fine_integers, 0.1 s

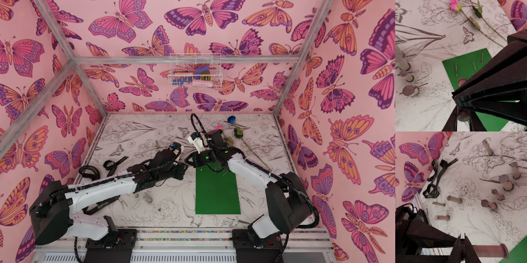R 283 -9 171, 16 81 -56, 55 -55 -63, 4. L 262 -1 155, 53 -55 -65, -42 -83 36, 13. Camera -126 -62 882, 63 1 -78, 0 -100 -1
28274,-862,17141,-21448,-5552,-5080,449,26238,-105,15510,24387,-3865,9058,1335

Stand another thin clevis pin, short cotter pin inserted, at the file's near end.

28258,-824,17089,-21425,-5593,-5091,1806,26270,-68,15506,24403,-3850,9084,0
